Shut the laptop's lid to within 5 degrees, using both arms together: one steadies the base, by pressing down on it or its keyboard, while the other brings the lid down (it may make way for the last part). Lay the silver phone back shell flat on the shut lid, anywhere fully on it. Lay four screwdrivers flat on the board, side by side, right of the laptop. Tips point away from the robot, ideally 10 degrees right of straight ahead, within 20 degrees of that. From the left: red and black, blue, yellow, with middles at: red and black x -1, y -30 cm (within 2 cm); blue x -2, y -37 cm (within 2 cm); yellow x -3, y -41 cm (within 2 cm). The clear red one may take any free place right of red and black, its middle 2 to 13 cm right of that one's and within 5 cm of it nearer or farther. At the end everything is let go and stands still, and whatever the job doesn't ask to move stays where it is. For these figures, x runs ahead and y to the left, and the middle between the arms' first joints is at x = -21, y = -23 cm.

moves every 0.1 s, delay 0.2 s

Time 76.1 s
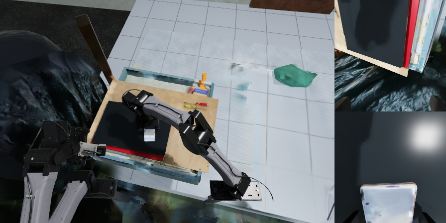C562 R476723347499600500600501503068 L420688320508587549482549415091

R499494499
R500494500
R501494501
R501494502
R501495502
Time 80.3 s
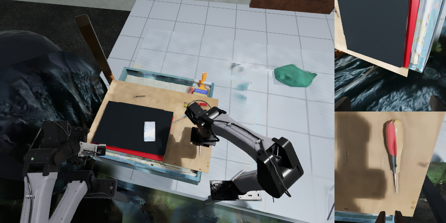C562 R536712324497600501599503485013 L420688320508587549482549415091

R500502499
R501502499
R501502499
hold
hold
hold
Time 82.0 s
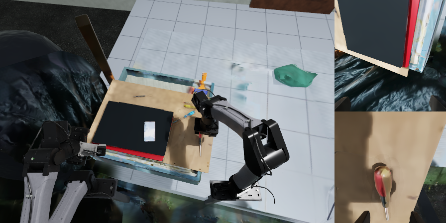C562 R542719337499600497599501488048 L420688320508587549482550415091

R497520509504498501500
R498519506
R497514506
R497511507503500501500
R497508506
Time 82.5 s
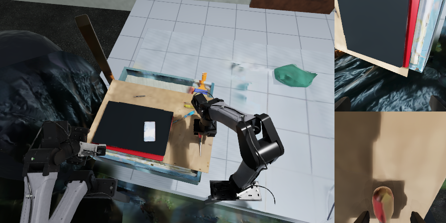C562 R541726340498600498600502491049 L420688320508587549482550415091

R498506505
R498504504
R499502503
R499501502
hold
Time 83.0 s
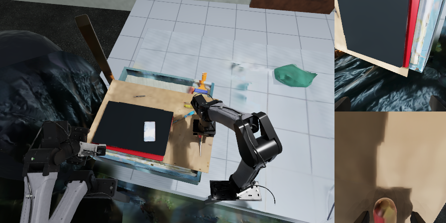C562 R541729341497600500600503491049 L420688320508587549482550415091

R499501501500500500495
R500501501500500500495
R500501501500500500490
R500500501501500500490
R500500501501500500490
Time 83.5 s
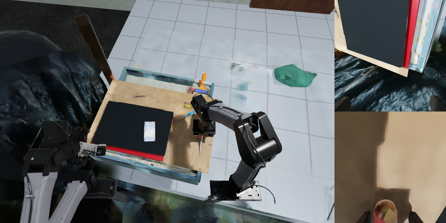C562 R541729341497600500600503491045 L420688320508587549482550415091

R500500500500500500490
R500499500500500500490
R500499500500500500490
R500499499500500500490
R500499499500500500490
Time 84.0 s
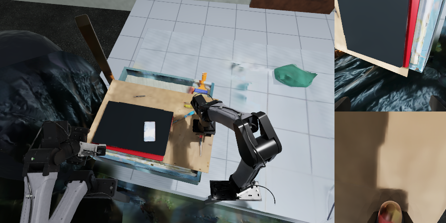C562 R540729341497600500600503491026 L420688320508587549482550415091

R500499499500500500495
R500499499500500500495
R500499499500500500495
R500499500500500500505
hold
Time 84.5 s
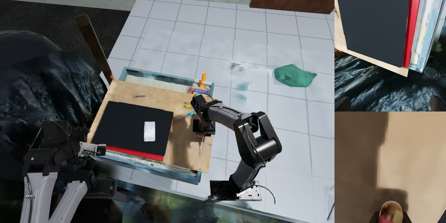C562 R540729341497600500600503491024 L420688320508587549482550415091

hold
R500487499
R500474500
R498457498500494500500
R494442501502487501500
R489447499503471502500
R487462491501456501500
R484480483499443499500
R482487482499435499500
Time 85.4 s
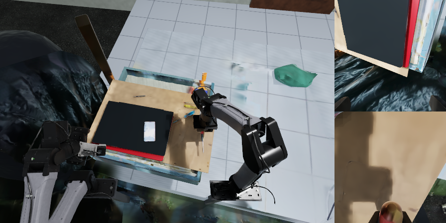C562 R539717342496600501600504505024 L420688320508587549482550415091

R481488486501431500500
R481488488502430501500
R481488488502429501500
R481489488502428501500
R482490487502428501500
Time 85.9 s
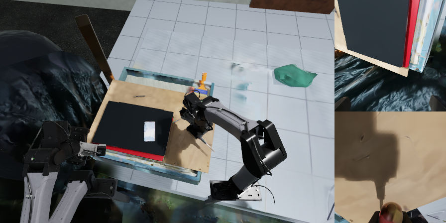C562 R531716335498600496568504574024 L420688320508587549482550415091

R482490487502428501500
R482490487502428501500
R482490486502428501500
R482491486501428501500
R482490487501428501500
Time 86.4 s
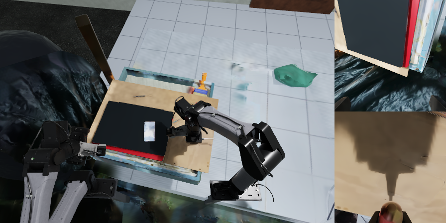C562 R523715328500600495496505600024 L420688320508587549482550415091

R482490487501428501500
R481491487501428501500
R479493486501436501500
R477496486501444501500
R474502485501462501500
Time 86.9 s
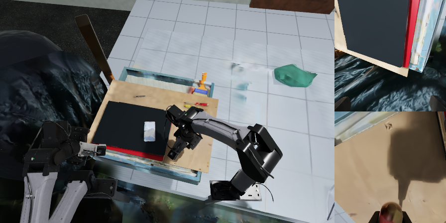C562 R517715320503600495421505562024 L420688320508587549482550415091

R471508485501477501500
R475517490502488501500
R481523496502495501500
R489523501
R494524501
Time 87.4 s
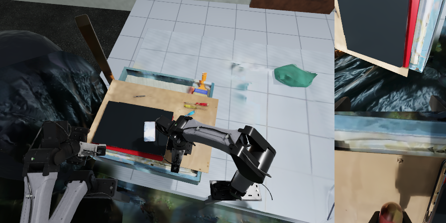C562 R511718311505600496402506518024 L420688320508587549482550415091

R495519502
R495516502
R495513501
R496511501
R497508500
